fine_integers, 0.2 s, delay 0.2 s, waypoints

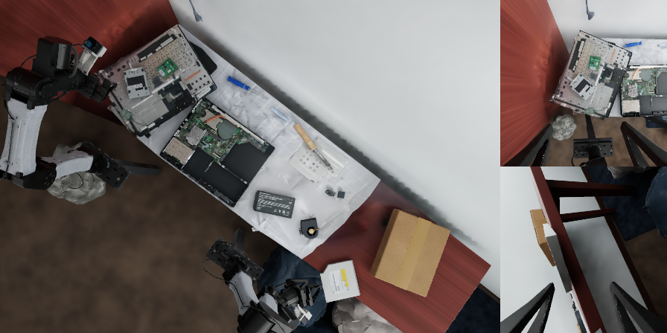R 103 -591 -3, 70 -54 -46, -29 38 -88, 80. L 271 356 303, 44 0 -90, 0 -100 0, 95. Camera 282 -170 1265, 3 2 -100, 59 -81 0
10318,-59069,-295,-8999,21379,-12186,7998,27101,35594,30282,30589,-35,7011,9460

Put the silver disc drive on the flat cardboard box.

13332,-63604,1065,-9025,20463,-14369,7966,27105,35591,30288,30585,-33,7015,9460
